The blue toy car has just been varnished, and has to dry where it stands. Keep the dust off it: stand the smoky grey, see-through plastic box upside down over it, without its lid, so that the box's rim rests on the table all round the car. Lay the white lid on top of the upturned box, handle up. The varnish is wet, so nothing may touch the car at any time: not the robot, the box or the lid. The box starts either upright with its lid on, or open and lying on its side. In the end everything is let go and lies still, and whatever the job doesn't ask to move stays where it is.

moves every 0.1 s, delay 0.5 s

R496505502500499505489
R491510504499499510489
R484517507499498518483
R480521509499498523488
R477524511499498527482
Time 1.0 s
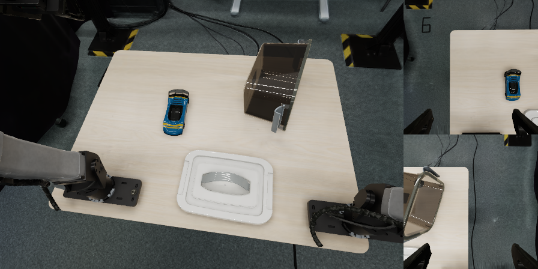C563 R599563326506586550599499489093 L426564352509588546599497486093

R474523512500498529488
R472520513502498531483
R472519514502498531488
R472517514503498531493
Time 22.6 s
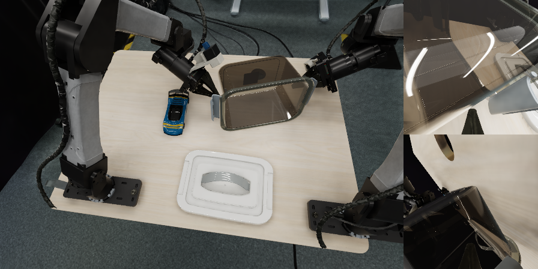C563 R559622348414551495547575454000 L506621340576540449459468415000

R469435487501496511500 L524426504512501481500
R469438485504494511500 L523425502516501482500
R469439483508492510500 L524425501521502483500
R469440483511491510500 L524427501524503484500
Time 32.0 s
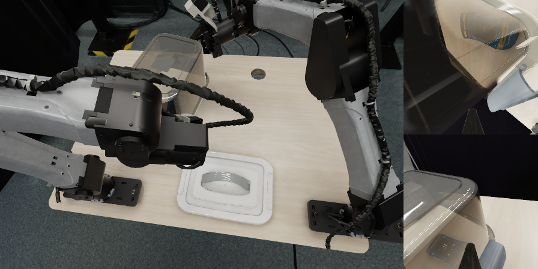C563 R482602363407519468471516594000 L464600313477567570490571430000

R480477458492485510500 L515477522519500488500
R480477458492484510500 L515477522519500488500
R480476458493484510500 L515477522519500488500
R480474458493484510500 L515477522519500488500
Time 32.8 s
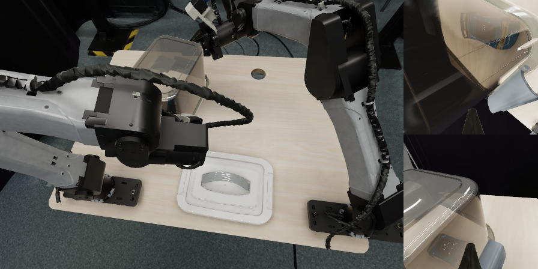C563 R482604363407518468471518594000 L464600313477567570491571430000

R480476458492485510500 L516477522519500487500
R480476458493485510500 L516477522519500487500
R480471458494484510500 L516477522519500488500
R480469458495484510500 L515477522519500488500
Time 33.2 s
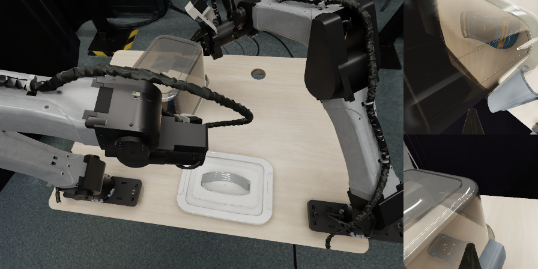C563 R482604363407518467471518594000 L463600313477567570490571430000

R480469458495484510500 L516477522519500488500
R480474458494484510500 L516478522519500488500
R480477458493485509500 L516478522519500487500
R480478458492485509500 L516478522519500487500
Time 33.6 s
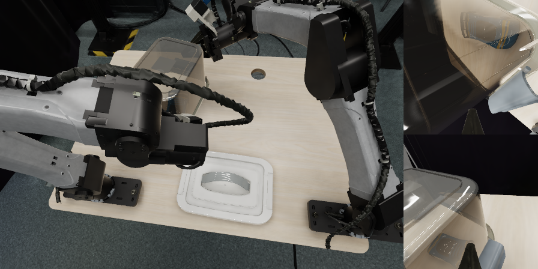C563 R482606363407518467471520594000 L463600313477567570491571430000

R480478458492485509500 L517478522519501487500
R479482459493485508500 L517483522519500486500
R478485460493486507500 L517489522519500484500
R477493461493486504500 L517496522519500483500
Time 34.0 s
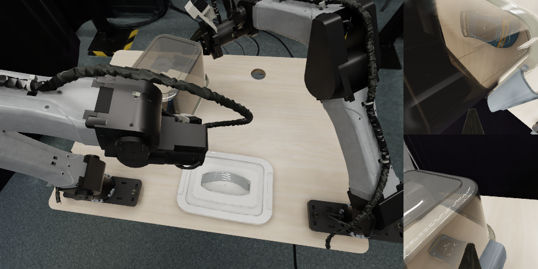C563 R482603363407518467470518594000 L463600313476567570490570430000

R476502462493487502500 L517501521519499482500
R476511462493487502500 L517502521520499482500
R477520461493488503500 L517502521519499484500
R477523461493488503500 L517505521519500485500
R477525461493488504500 L518507521519500485500
R477515461493488504500 L518500521519500485500
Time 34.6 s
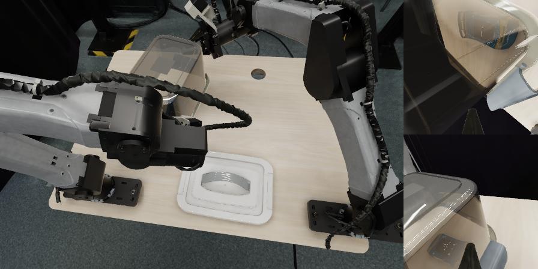C563 R482603363408519467470517594000 L463603313477567570491571430000

R477514461493489505500 L519498521519500486500
R477511461493489505500 L520497521519500485500
R477509461493488505500 L519498521519500486500
R476503462493488506500 L519496522519500485500
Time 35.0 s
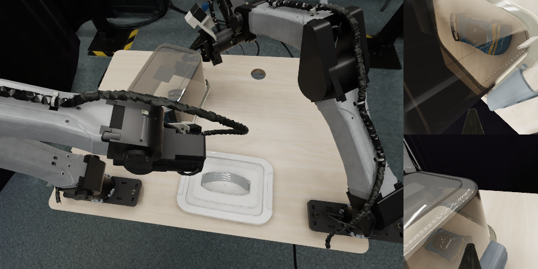C563 R482612363408521466469518593000 L463611313478567571493571430000

R476503462492488506500 L520493522519500485500
R477504461492488506500 L519491522519500486500
R477504461492488505500 L518490522519500487500
R477505460491488505500 L516490522519500487500
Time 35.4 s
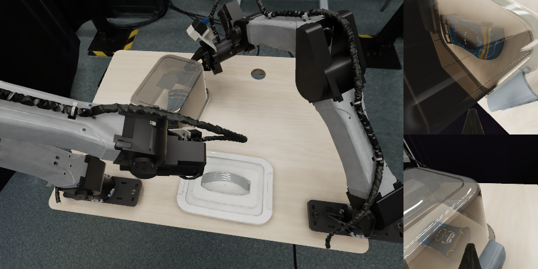C563 R482619362408521466470518594000 L462616313477567570493571430000

R477506460491488505500 L516490522519500487500
R477504459491488505500 L516488522519500487500
R477501460490488504500 L516486522519500488500
R477500459490488504500 L516483522519500488500
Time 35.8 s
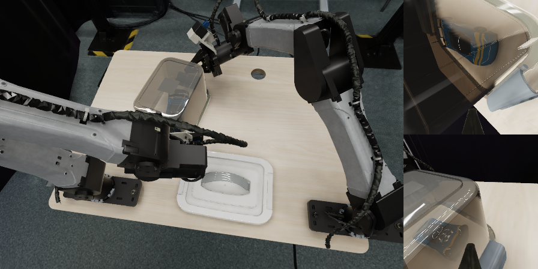C563 R482622363408521467470516594000 L463620313478568570494571430000

R478499459489488504500 L515482522519500488500
R478499459489488504500 L514481522519500488500
R478499459489488504500 L514481522519500488500
R478499459489488504500 L514481522519500488500
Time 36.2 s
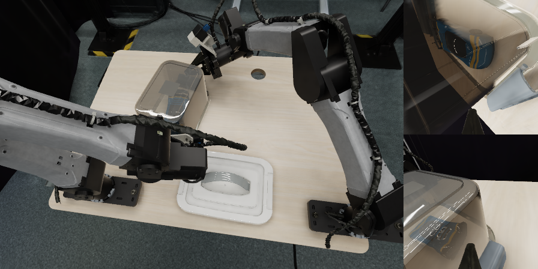C563 R482624363408521467470515594000 L464622313479568570495571430000

R478499459489488504500 L514481522519500488500
R478499459489488504500 L514480522519500489500
R478499459489488504500 L514480522519500489500
R478499459489488504500 L514480522519500489500
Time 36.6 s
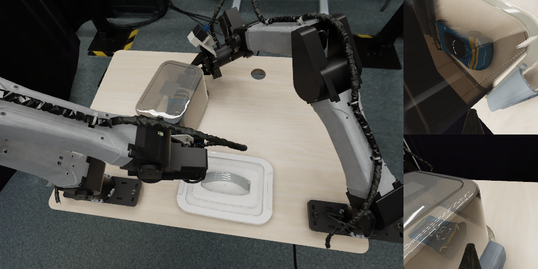C563 R482624363408521467470515594000 L464622313479568570495571430000

R484499470492491503500 L510485516515500492500
R490499482495494502500 L507490511510500494500
R495500493497497501500 L504495506505500497500
R501500504500499500500 L501499501500500499500
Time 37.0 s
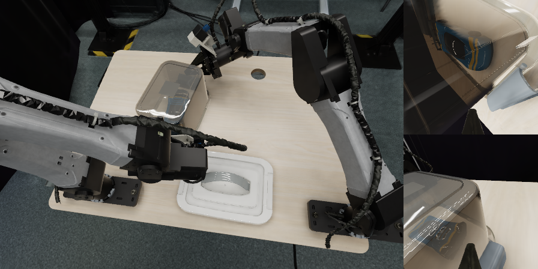C563 R482624363408521467470515594000 L464623313479568570495571430000

R501499506 L501499498
R501500508 L500499495
R505496508 L499492492
R510493509 L499485489503498497500
R514490509501501501500 L506480484500497496500
R519489509 L512478480497496495500
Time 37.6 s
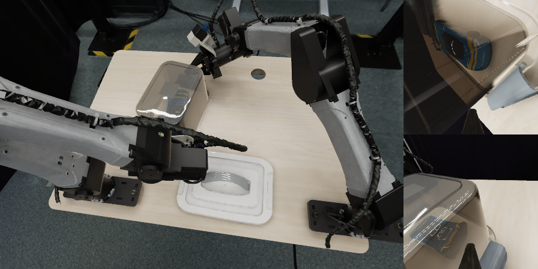C563 R482624363408521466469517594000 L464623313479568570495571429000

R526490506499504499500 L521481479491495495514
R529487502499506497500 L526486480487495494514
R526486499500506497500 L522491485488496495511
R529473497502507496500 L524493485486498495515
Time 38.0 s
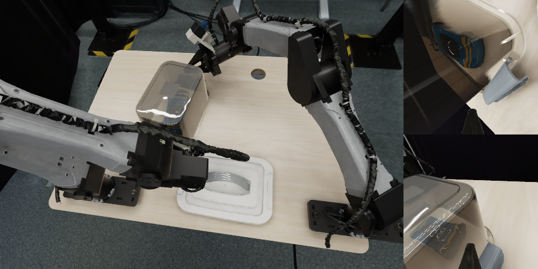C563 R482621364409522464468517593000 L465621308481570569493569428000

R532464499504509494500 L528494484485500496515
R530468501505509494500 L525495488487500496508
R533471501504511493500 L523497489487501496515
R536476499502512491500 L521499490487502495515
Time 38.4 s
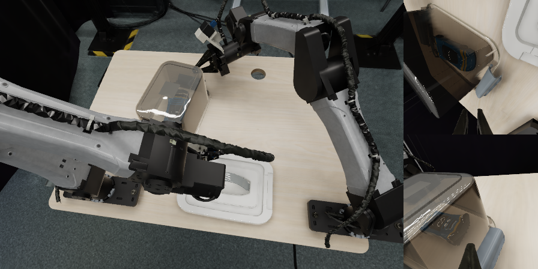C563 R490624363409523466472527592000 L475616301485579560500560420013

R539479496499514490500 L525498490486502494508
R541476497500515489500 L529499490485503492515
R542474497499516488500 L530501489485504491515
R537477498500514488500 L527502490486504491508
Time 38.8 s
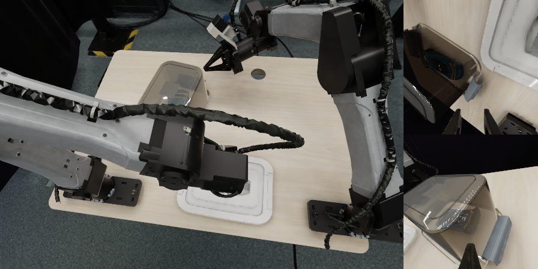C563 R498616360408527471479529593000 L483614296487586549501549413032

R537478496498515487500 L528503490485505490500
R538481492496516485500 L531504490484506489500
R532486492496514486500 L528503493487506490500
R532484492496514485500 L529504492487507488500
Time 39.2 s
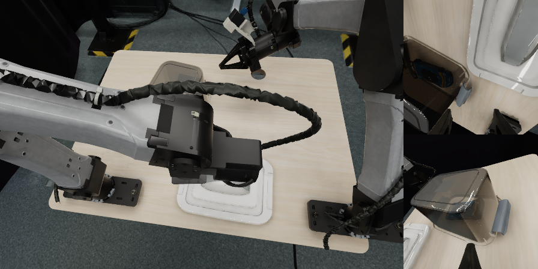C563 R510611356408534480494536593000 L489614292491593535500535406053

R530485493496514485500 L529503492488508487500
R528489492496513486500 L527503494489507487500
R527489493497513486500 L524504495490507488500
R524491494497512487500 L521505495491506489500
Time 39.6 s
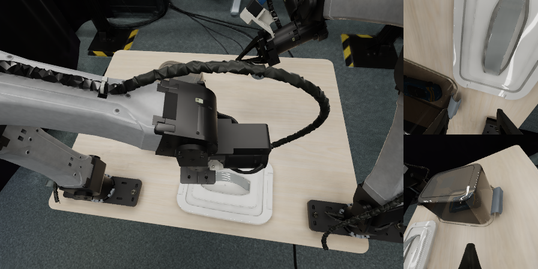C563 R520604353411544491510540591000 L495615289498598520498520402057

R521492495498511488500 L518506496492506490500
R518494497499509491500 L515505497494505491500
R515495499500507492500 L513507499496503493500
R514495500500506493500 L512508501497502494500
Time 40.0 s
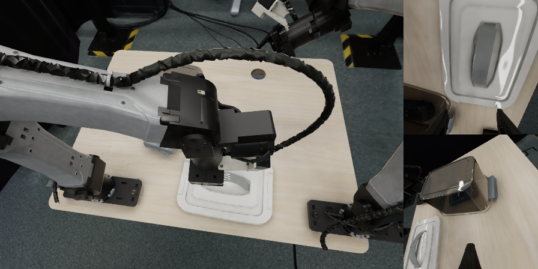C563 R527599350416554497525542587000 L501616286507599508492508401057

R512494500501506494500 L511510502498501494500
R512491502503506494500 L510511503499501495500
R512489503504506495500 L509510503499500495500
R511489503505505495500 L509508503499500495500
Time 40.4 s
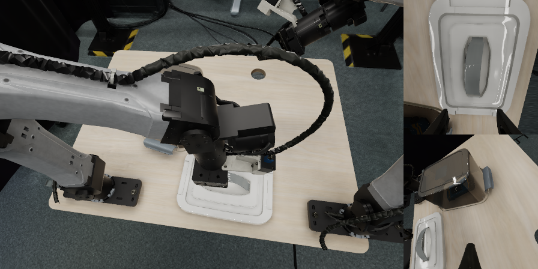C563 R531597347421562501535543583000 L505617283513599499486500401057

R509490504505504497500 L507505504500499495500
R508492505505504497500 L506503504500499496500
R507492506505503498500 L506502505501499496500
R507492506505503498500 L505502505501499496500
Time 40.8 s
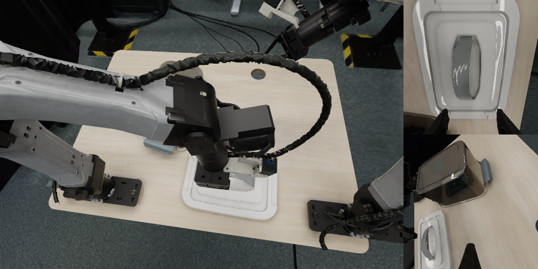C563 R533597346425566500539545580000 L506620283515599496484498401057

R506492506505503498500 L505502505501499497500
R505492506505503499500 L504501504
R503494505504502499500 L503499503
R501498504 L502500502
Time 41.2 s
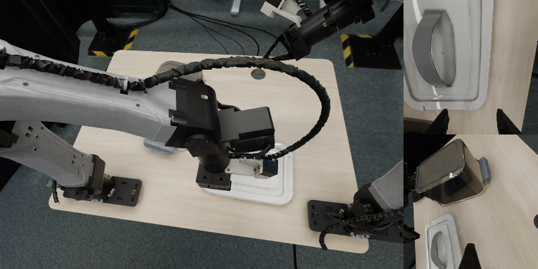C563 R534596345426567501541544580000 L507621282516599494483497402057

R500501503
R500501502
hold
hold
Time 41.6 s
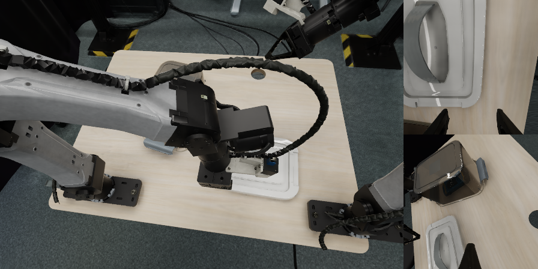C563 R535595346427568504544542580000 L508621283518598495483498401057

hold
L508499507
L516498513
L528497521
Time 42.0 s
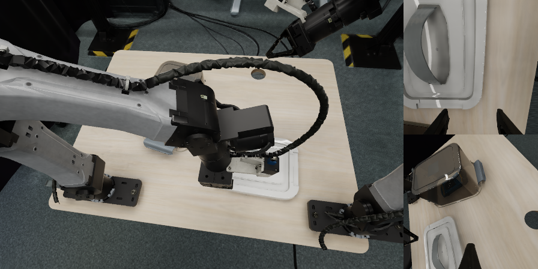C563 R536594347427568506545540580000 L509622283519598495484498401057

L537493524
L531493519
L529496517
L529500517
L526500514
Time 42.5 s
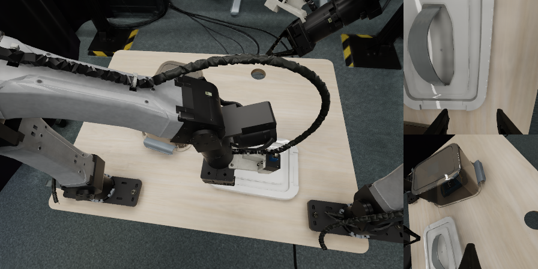C563 R536594347427568506545540580000 L512622287518598496485498401057

L521506510
L515510505498502500500
L512516501498502499500
L510520499498502499500
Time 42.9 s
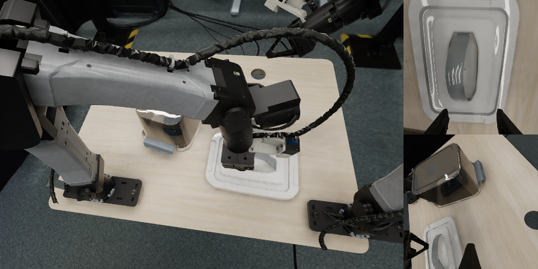C563 R536594347427568506545540580000 L522622295518598497485500401057

L509519498498502498500
L505521497498501498500
L504519496
L504516497
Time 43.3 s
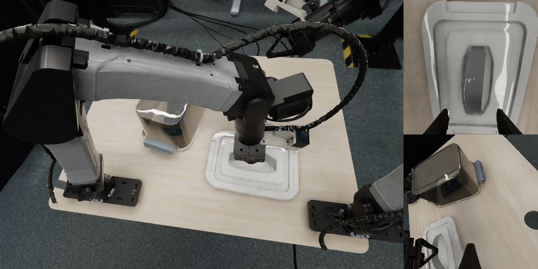C563 R536594347427568506545540580000 L526625298517598497485500401057

L506511497498500499489
L505509497498500499489
L504506496497500500460
L502505496497500500460
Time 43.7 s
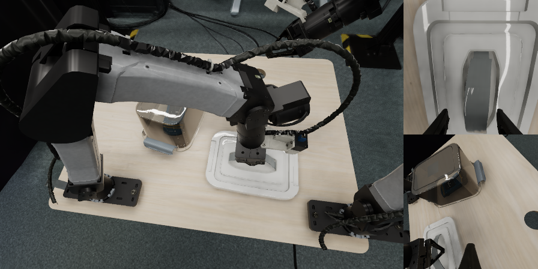C563 R536594347427568506545540580000 L527630299518598497483500401057

L502504496497500500470
L501504497498500500478
L501504497498500500478
L501504497498500501478
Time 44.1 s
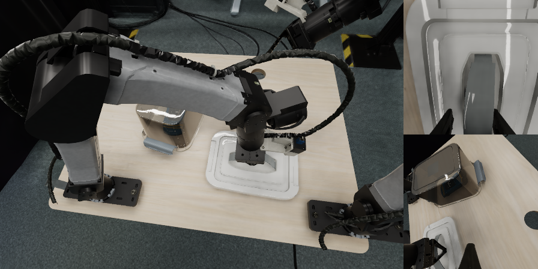C563 R536594347427568506545540580000 L528633299519598497483500401030

L501504497
L501504497
L501499497
L501494497
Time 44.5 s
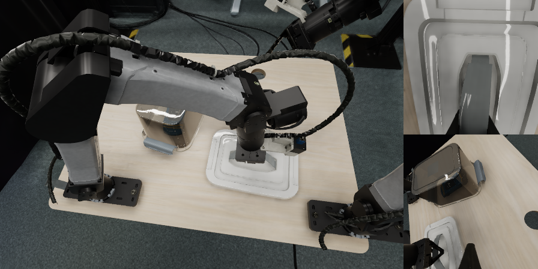C563 R536594347427569506545540580000 L528633299519598497483500401023

L501484497
L501474497
L501465498
L502458499
L500466499
L499473499
L498479499
L500479500501500497490
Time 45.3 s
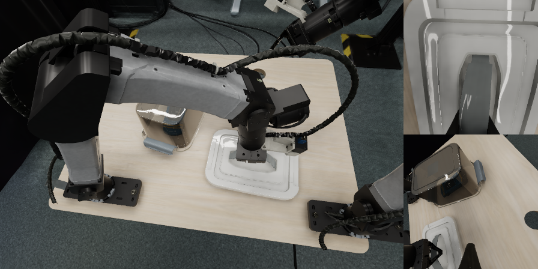C563 R536594347427569506545540580000 L528631298517598495483498401023

L502479500501500496490
L503479500501500495490
L504480501501500495490
L504483501501500496490
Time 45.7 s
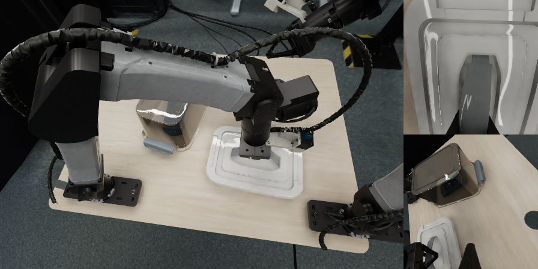C563 R536594347427569506545540580000 L528627298515599494483496401023

L503492500
L500499500
L498503500
L499503500
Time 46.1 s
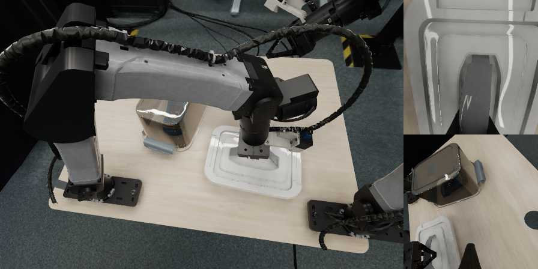C563 R536594347427569506545540580000 L528624298517598494483497401023

L499503500
L499503500
L499503500
L499503500
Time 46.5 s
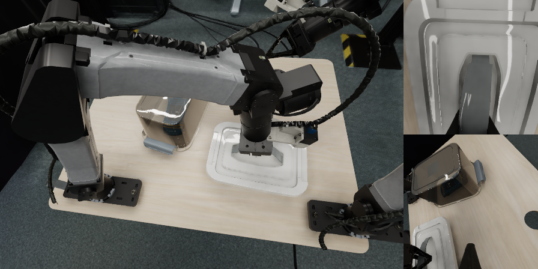C563 R536594347427569506545540580000 L529621298519598495483498401023

L499503500
L499503500
L499503500
L499503500
L499503500
L499503500
L499503500
L500503500
L500502500
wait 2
L497487502500497500490
L494473505500493500490
L487454510500487500490
L483436515501482498490
L476429521502477497490
L469431522502474498490
L463445524501473500490
L460456524501473502490
L458466524501473502490
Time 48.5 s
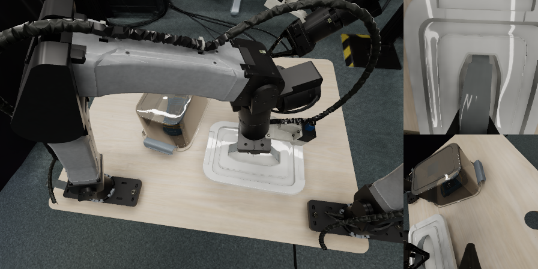C563 R536594347427568506545540580000 L526615300517598495491496400023

L459469524501473501490
L459472525502473500490
L458477526502473500490
L457484526502473501490
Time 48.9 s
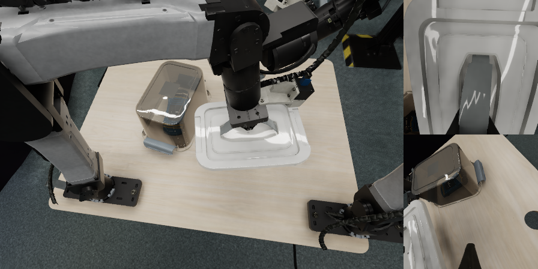C563 R536594347427568506545540580000 L519598307520598500516497401023

L456490525501473501490
L456493525501473501490
L457493524502473501490
L459493524502474501490
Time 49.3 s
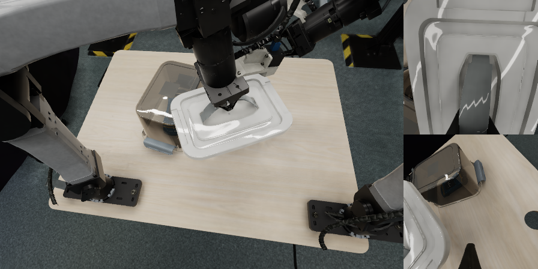C563 R536594347427568506545540580000 L508591316519598506541497409023

L460494523502474501490
L461495523502474501490
L462496521502474501490
L465497519503474501490
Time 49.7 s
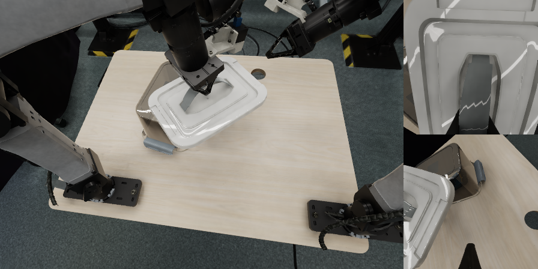C563 R536594347427568506545540580000 L497590323516598509562497421023

L467498518503474501490
L472505515503477501490
L477510514503480500490
L485507509504486500490
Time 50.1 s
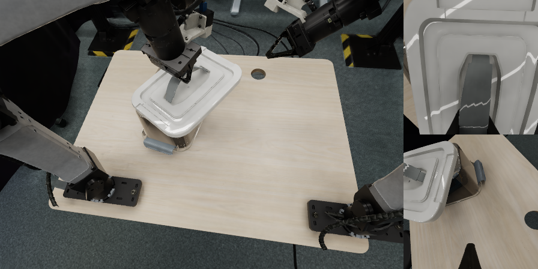C563 R536594347427568506545540580000 L484590333512598513582498443023

L491506507504491499490
L496505506505495499490
L495506505505497499490
L496505505505498499490
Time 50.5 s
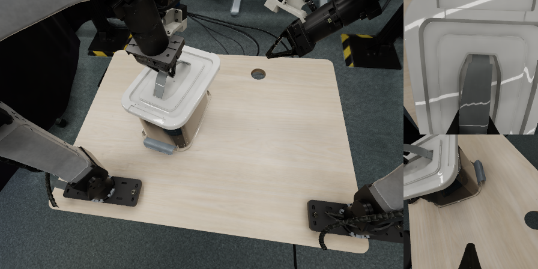C563 R536594347427568506545540580000 L475594337507599514593499463023

L496503506505498499490
L497498506505498499490
L497498506505498499490
L496499505504498500490
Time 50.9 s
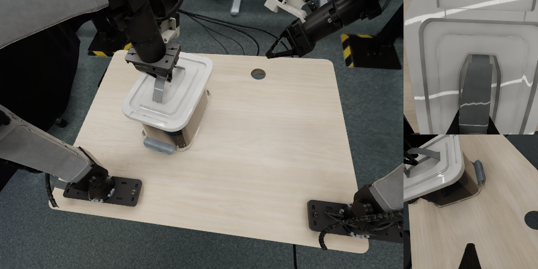C563 R536594347427568506545540580000 L474599338505599514595499468023

L495501504504498500490
L495502503503498500490
L495501502
L495500501
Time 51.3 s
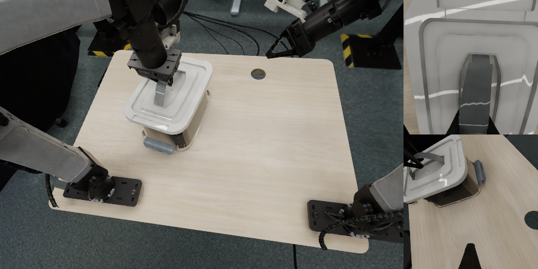C563 R536594347427568506545540580000 L474602338506599515595499469023

L495499500
L495499500
L495499500
L495499500
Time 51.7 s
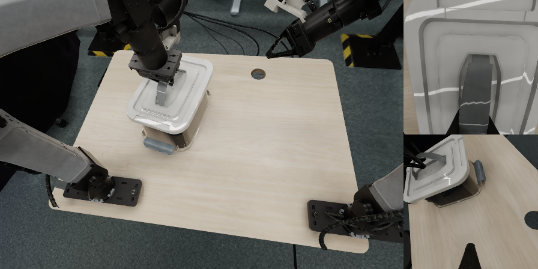C563 R536594347427568506545540580000 L474602339507598518595499469023

L496499499
L497499499
L498499499
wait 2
L499499500501500501536
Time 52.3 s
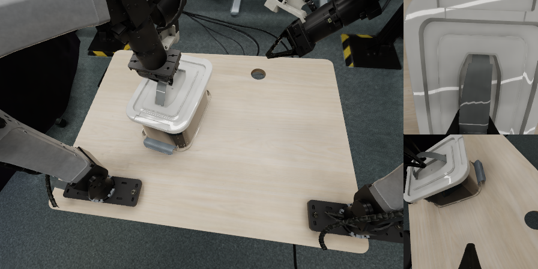C563 R536594347427568506545540580000 L474602340507598518595499470023

L499499500501500501536
L500499500501500500528
hold
hold
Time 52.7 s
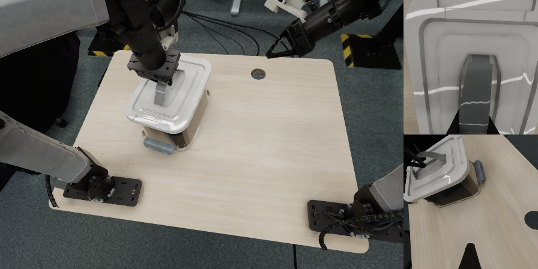C563 R536594347427568506545540580000 L473602340507598518596499471023

hold
hold
hold
L501489499
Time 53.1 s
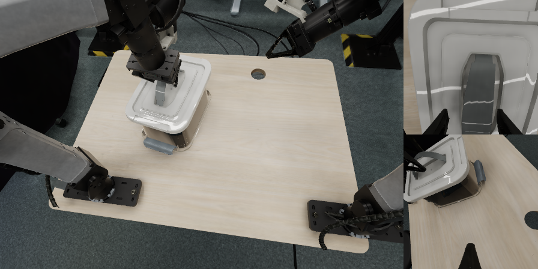C563 R536594347427568506545540580000 L472602340506598519596500471058

L500477498
L500463497
L501454497500501499500
L499458495
L497466493498502501500
L497483492496502503500
L499494494496502503500
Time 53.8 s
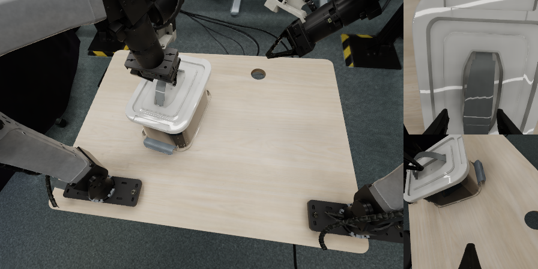C563 R536594347427568506545540580000 L472598339506598519596500471058

L500501496496502503500
L502502499497502502500
L503501500
L504500501
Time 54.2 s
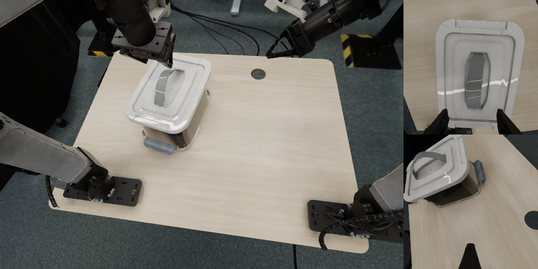C563 R536594347427568506545540580000 L472585339508597522596498471058

L504500501
L503500501
L502500500
hold
